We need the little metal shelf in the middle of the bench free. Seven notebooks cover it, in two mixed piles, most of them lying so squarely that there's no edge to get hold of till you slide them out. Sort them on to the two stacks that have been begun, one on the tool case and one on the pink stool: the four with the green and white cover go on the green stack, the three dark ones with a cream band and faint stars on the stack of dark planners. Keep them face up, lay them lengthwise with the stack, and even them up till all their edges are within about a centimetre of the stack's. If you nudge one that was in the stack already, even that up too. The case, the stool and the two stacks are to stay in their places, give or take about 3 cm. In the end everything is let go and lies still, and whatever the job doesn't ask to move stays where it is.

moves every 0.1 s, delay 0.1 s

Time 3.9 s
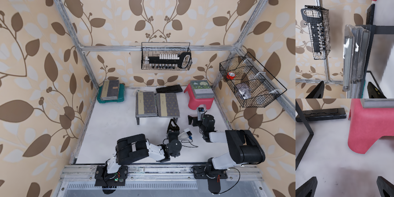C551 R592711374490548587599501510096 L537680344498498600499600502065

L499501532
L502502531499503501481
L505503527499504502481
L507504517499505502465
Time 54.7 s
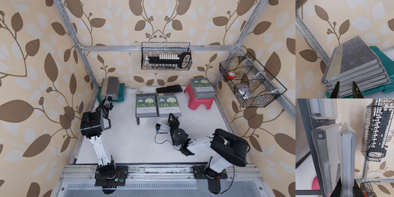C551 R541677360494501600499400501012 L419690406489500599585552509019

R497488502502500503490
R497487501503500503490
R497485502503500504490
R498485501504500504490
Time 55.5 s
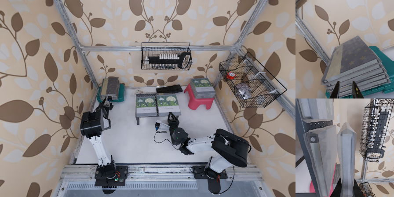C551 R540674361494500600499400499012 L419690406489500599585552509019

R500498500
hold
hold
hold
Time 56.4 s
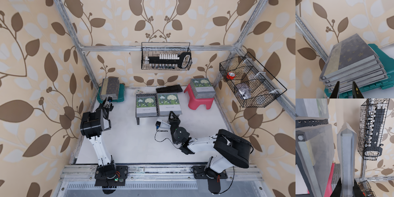C551 R542670362495496600503400497012 L420693404489503599585552508019

R555504526497499495490 L545465462502500513500
R561509531496497494490 L555458460502500516500
R562512535495495494490 L560463458500498517506
R559513535494492495490 L558470457497496518506
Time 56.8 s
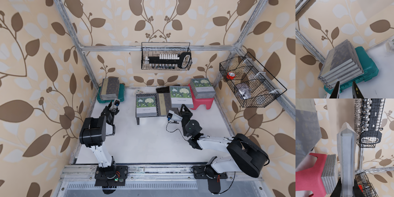C551 R565664372503493600504400493012 L437685392494502600579562504020

R555514535493490495490 L555479458495494518509
R553512536493488497490 L552485458493493518506
R552507538495488498490 L550491459491492519509
R551506540495488500490 L549496459490491520506
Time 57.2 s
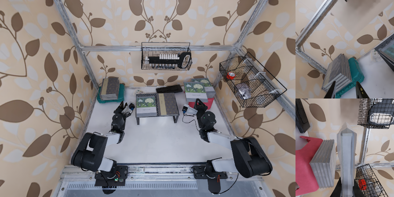C551 R594663385506495600499400495012 L465673377499500600566575500033

R547513538494488500490 L549501460490491522510
R544517536494488501490 L550499463492490522507
R534521531494489501490 L551499467494490522510
R527524527494491502490 L552500469496490522507
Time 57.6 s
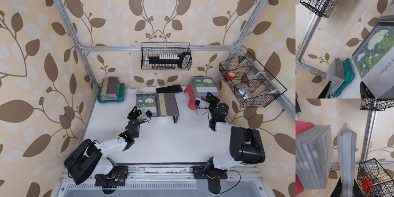C551 R613664396503496600498400496012 L486673365501507600552585493043

R513524520495492502490 L554510473496491523510
R505524515496494502490 L555514476497492523507
R500519509496495502490 L557518482498493522510
R499513505498497502490 L559520486499493521507
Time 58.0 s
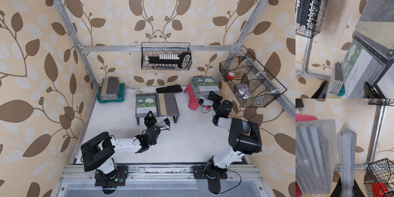C551 R619668402498500600499400500012 L509677355499512599530595489056

R500507503 L555522492499494519500
R501508503 L550523495499495518500
R502508503 L538520501499496516500
R502509503 L531517504499497514500
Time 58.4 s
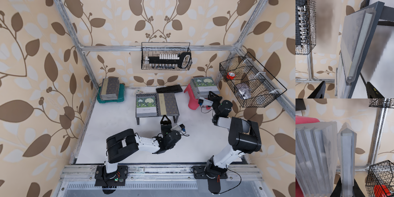C551 R618669403496500600499400500012 L531686353496513599512599488061

R502508502 L519511507500497511500
R501506501 L511506508500498509500
L504501505500498506500
L500498503501498503500
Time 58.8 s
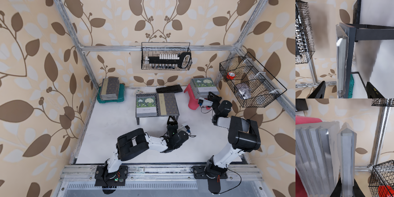C551 R619671404496501600500400501012 L538691355494514599500599486061

L499496502
L498497501
L498497502
L499497502
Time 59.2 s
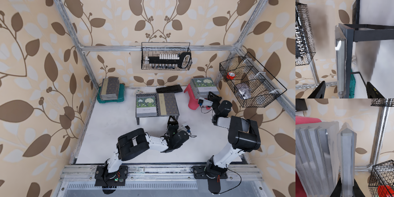C551 R619671404495501600500400501012 L538691355494514599498599486061

L499497501
L499497501
L499497501
L500497501
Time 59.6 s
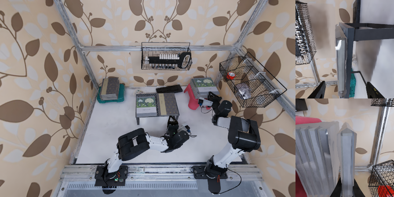C551 R619671404495501600500400501012 L538691355493513599498599487061

L500498501
hold
hold
hold
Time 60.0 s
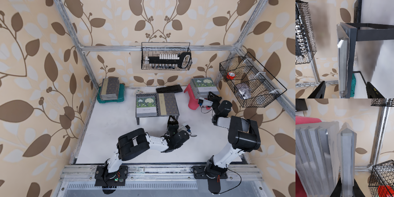C551 R619671404495501600500400501012 L538690355492513599499599487061

R500504500 L499501507
R500507500 L498502513
R500510500 L498504522500501501500
R500512499 L499506526499503501500
R500511498500500500505 L502506526499504501500
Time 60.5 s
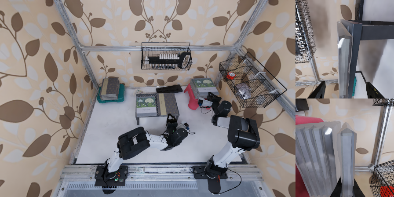C551 R619673404495501600500400501012 L536691360490512599499599488061

R499511497 L504504524499505500500
R499513497500500500537 L507510515500506500500
R499515497499500500537 L508517509500506500500
R499518496498500500522 L508523503499505500500
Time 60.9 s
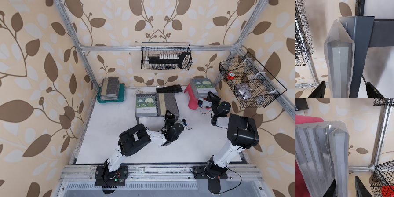C551 R619673405496498600499400498037 L535693367490512599499599488061

R499525495495500501500 L506526500499504500500
R498527491493500502500 L504518494499503500500
R498527486491501502500 L503517488498503502500
R498524478490501511500 L503517479497504504500
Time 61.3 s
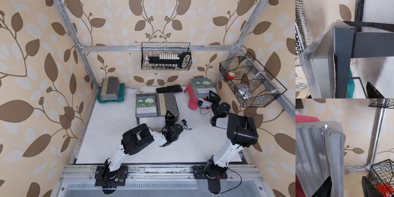C551 R618674403495495600498400495048 L536696368491511599502599490061

R497518470491501519500 L501517473497503504500
R497507467492501537500 L501517467497503504500
R497500468493501553500 L501517466496504506500
R498503476492500564469 L500517471496504507500
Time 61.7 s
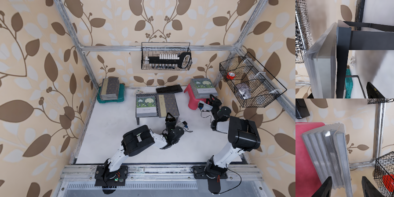C551 R618675396496497600518402498048 L537696363491509599505599491062

R499512483490499571469 L498517477496503507500
R501522490488499565482 L497502488501503508481
R501527493488499558500 L496486496505503508481
R501526494489500540500 L497485498507503509467
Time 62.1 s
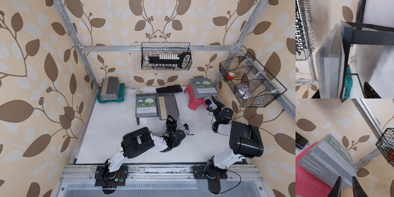C551 R617673392495495600574432500017 L537694359491507599505600494044

R501524494490500525500 L498485500508503508476
R501523494490501514500 L501490499506503505468
R501523494490501509500 L500498498504503505479
R501523494490501506500 L500501498502503503486
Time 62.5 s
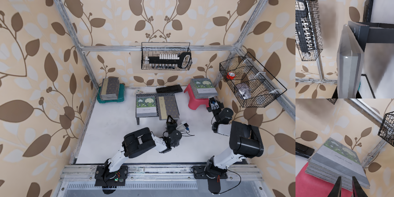C551 R617674392495496600584446502017 L537690359492500600500600500015

R500522494491501505500 L500500498501502501487
R501519495492501503500 L501499498501502501487
R501513497494501502500
R501507499497501501500
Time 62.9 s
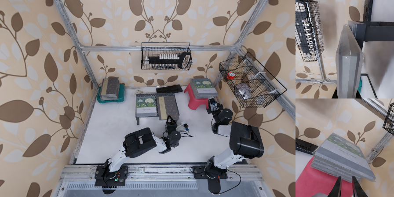C551 R617679391495503600586450505017 L536690359492499600497600501015

R501503503 L502495499
R500501507 L503490499
R499500513500499500500 L504480499501502499490
R499499518 L505470499502502499490
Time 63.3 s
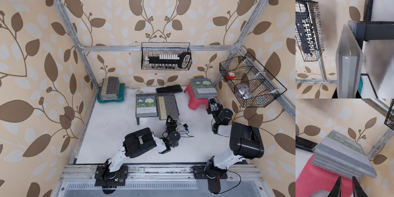C551 R617679391496504600587451505017 L536690359492499600497600501015

R499500516 L506466499503502499490
R498502511 L506463499503502498490
R497503507 L505465500503501496490
R497502507 L505467500503501494490
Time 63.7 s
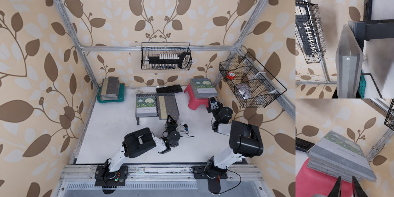C551 R618679393497504600587451505017 L536689359493498600491600501015

R497502507 L505469500503501493490
R497502507 L504471500502501492490
R496501506 L504471500502501492490
R497499504 L504471500503501492490
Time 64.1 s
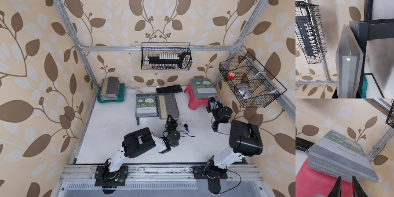C551 R618680394496505600587451506017 L536687359493498600490599501015

R498497502 L504474500503501492490
R500498501 L502484500502501494490
L501494499501501497490
hold
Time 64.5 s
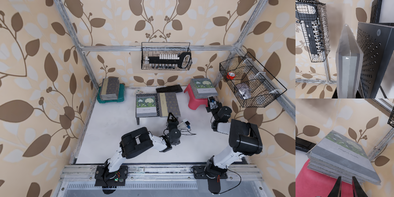C551 R617680395496505600587451506017 L537681360493496600497600504015

R500498500
R500497500
hold
L500502500
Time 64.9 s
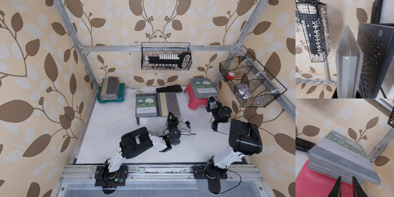C551 R617680395496504600587451506017 L537680360493496600497600504015

L500502500
L500503500
L500503500
L500503500
L500503500
R499499505501499499500 L494500501
R499499510 L489498503
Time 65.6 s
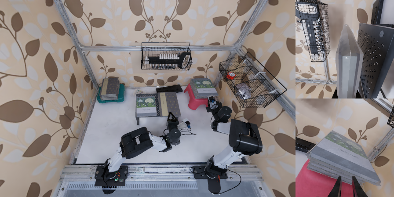C551 R617680395496504600587451506017 L537680360493496600498600504015

R498500518502498499500 L475492508
R497503522 L463483514499499500490
R497504522501498500500 L444475524
R497503519 L434473530
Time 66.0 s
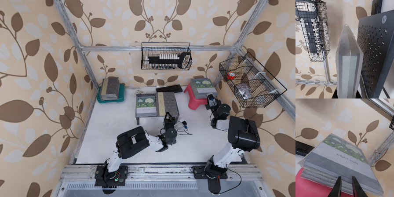C551 R617679402494501600586450506017 L528677362494496600498600503015

R499503513500498500500 L429478532498498500490
R499503509 L430484533497500502490
R500504505 L433491533497502503490
R499505502 L434495532497503503490
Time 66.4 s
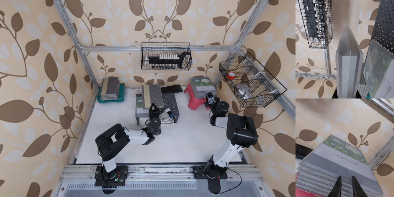C551 R617678406493500600586449506017 L505669372489496599500600504015

R496505494 L435500532496503503490
R494504487498499498500 L436502532496504503490
R481504474498500494500 L436505532497504502490
R468500464498500491500 L437508532498505501490
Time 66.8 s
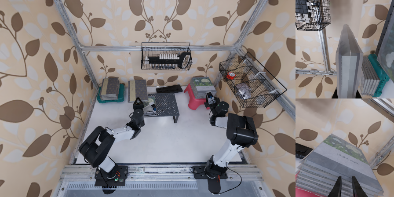C551 R616680403493502600586449507017 L476667384486499599499600501015

R449493457499500486500 L438512531499505501490
R440489455500501483500 L439513530500505501490
R435495455498503481508 L440516531501506500490
R437501456496505479508 L441520533502506500490
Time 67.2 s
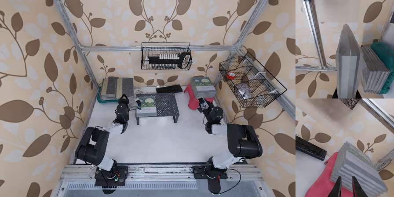C551 R597675392488500599579439510018 L454671393485502599498600498015

R442507458494507479512 L442519534503506500490
R446511458493509478508 L442511535506505500490
R448515459492510477511 L448500535510505501490
R449518460492511476507 L452494534512505502490
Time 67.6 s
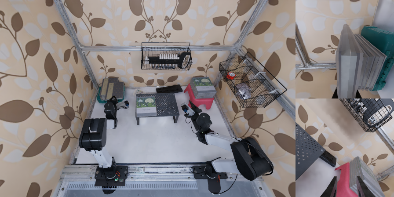C551 R566670376483502599564424512034 L428686403485510598500599490015

R451521462493511474511 L462494529512505502490
R451518466495511474507 L470496525511504503490
R448517471496511474511 L481497518509503503490
R445518474497511474508 L488498514508502503490
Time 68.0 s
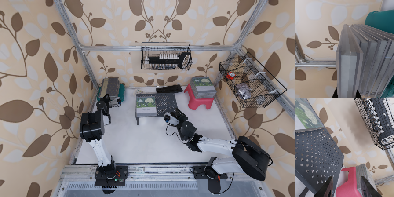C551 R541674362484509598545412516047 L417689411488505599500600495015

R444522477498510474512 L493495509506501502490
R443525480499509473508 L495494506506500502490
R447527486499507474505 L494493504505499502490
R450527491499506475500 L493493504505499502490
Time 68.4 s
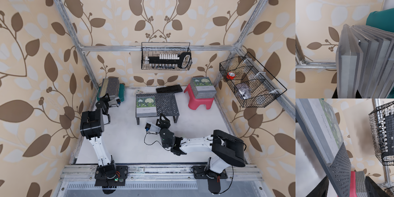C551 R516679354488513598524404515058 L417690412490503599499600496015

R460524498499505478500 L493493504505498502490
R467523501499504480500 L493493504505498502490
R481519505499504483500 L493493503504498502490
R490516507499503485500 L494492502504498501490
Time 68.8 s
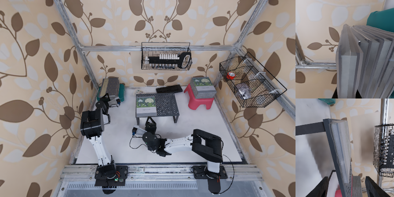C551 R501684354492514599510402515059 L416690413490502600499600498015

R499512505499502488500 L496493501503499501490
R503509504499502491500 L498496501
R505508503499502493500
R504508502499502494500 L500503500
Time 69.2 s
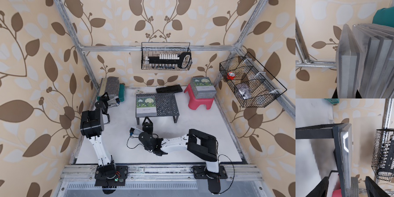C551 R500685354493515599504401515059 L415687413490498599498600502015

R504508502499502495500 L500503500
R504508502499502495500 L500503500
R504507502499501496500 L500502500
R503504501500501497500 L500502500
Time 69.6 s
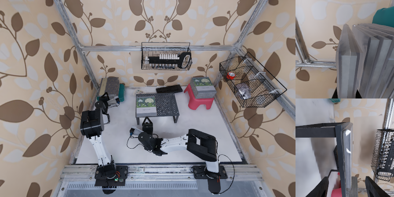C551 R500686354494515599502401515059 L415688413490498599498600502015

R502502500 L500502500
R502501501 L500502500
R501501501 L500502500
L500502500
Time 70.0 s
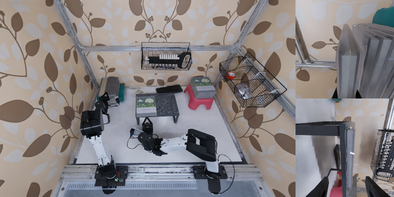C551 R500687354495515599499401515059 L415688413490498599498600502015

L500502500
R500501507 L500505500
R499502514 L500508500
R498503523500499501500 L500512500
R495502529 L500514500
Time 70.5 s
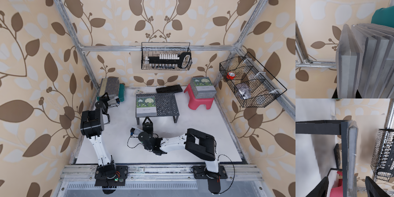C551 R501688357497515599498401515059 L415689413490499599498600501015

R492499529500496502500 L500510499501500500505
R490498527500495502500 L500506499
R490505518500495502500 L500511499501499500537
R490512511500495502500 L500515499500499500537
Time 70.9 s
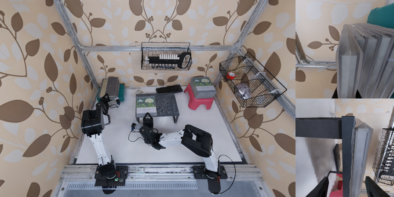C551 R502690366498516599498401516059 L415691413490498599498600502022

R490518504500496502500 L501521498498500500521
R491519501500496503500 L501532497494500498500
R494517495500496501500 L502533492491499498500
R496516489499496498500 L502531487490499498500
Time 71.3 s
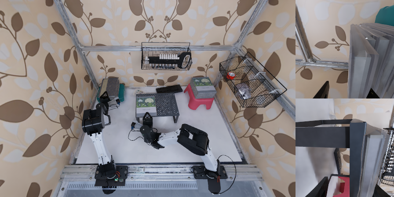C551 R501692368497513599502401513059 L415690414490491599496600509050

R497516480497496496500 L504528477489499489500
R499517474497496495500 L505525468489499480500
R499517468496497495500 L505513465492500461500
R500517466496496494500 L504502466495499446500
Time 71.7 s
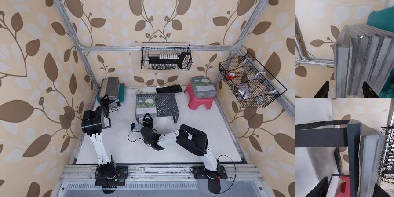C551 R501692365497511599505401512060 L416693408489496599505600505050

R501517471496496494500 L502504474497499434468
R502517477496497493500 L502513481496500428468
R502501488501497493482 L501526488494501434484
R502486496506498493482 L501533491492501442500
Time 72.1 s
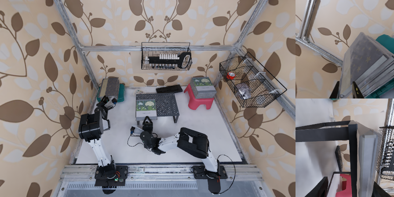C551 R500691359496510599507401510053 L419684402488494599562577512019

R502484498508497493467 L501532492490500459500
R500484500509498494477 L501531493489500474500
R499488500506498497468 L501531493489500484500
R498496498503498497479 L502529493489499490500
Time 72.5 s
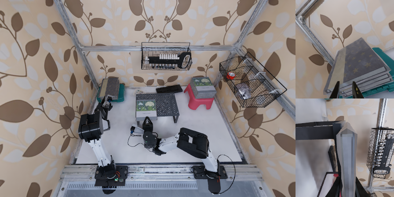C551 R501687359496503600503400503016 L419685402489496599581557512019

R498500498501497498489 L501528493489499493500
R498499498501497499489 L501528493489499494500
R498499498501497500489 L502525494490500496500
R498499498 L501518497492500497500
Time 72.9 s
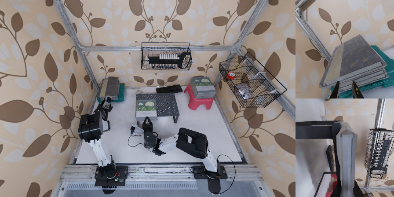C551 R501686359496502600500400502012 L419688400488501599584553510019

R498499498 L501510499495500499500
R498490498 L500505503
R498481499502499501490 L500502507
R499473499 L500500512501501501500
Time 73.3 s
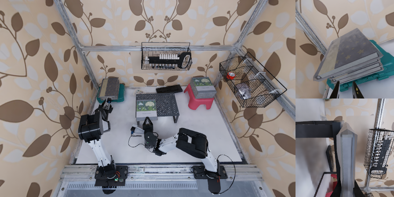C551 R501686359495501600500400501012 L419692400488507599586551507019

R499464500503499501490 L500498517503501501500
R499465500503499502490 L500499515503501501500
R499467500503499504490 L500505510
R499472499502499505490 L501506506
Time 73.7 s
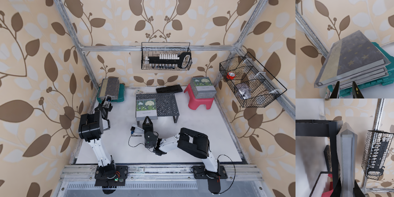C551 R501684359495501600496400501012 L418690403487505599585551508019

R499475499502500506490 L501504505
R499474500502500506490 L501504505
R500474500502500507490 L501504505
R500476500502500507490 L501502504
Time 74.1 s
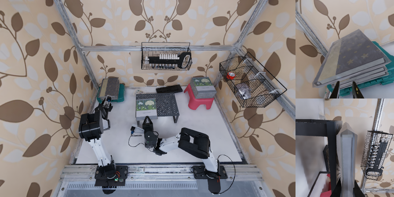C551 R501682359495501600495400501012 L418691403487506599585551508019

R499482500502500506490 L502498503
R498492501501500503490 L502496502
L502496501
hold
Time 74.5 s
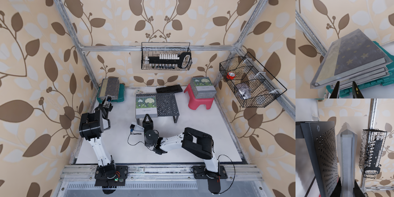C551 R501677359495499600500400499012 L418691404488505599585551508019

R499502500
R499502500
R499502500
R500502500
R500503500
R500503500
R500502500
R500502500
R506500501 L500501506
R512498503 L499501512501500500500
R527495507 L499501520502501500500
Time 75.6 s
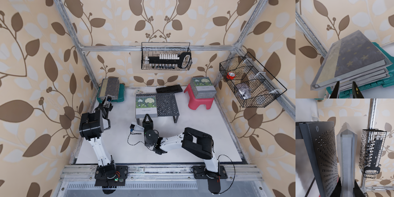C551 R501677359495499600501400499012 L419691405488504599585552508019

R542491512 L498502525502501500500
R561483520 L498500524503501500500
R570478525 L499499522
R575479526 L499500515
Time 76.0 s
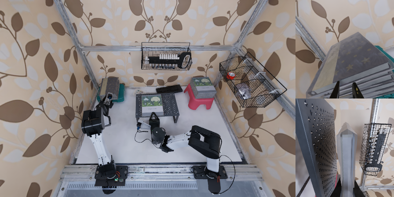C551 R515675363496500600499400500012 L418692412489501599585552509019

R574483526 L499500510501500499500
R571487525500496499490 L499502506
R568490525500495498490 L499503503
R567493524499494497490 L500501496
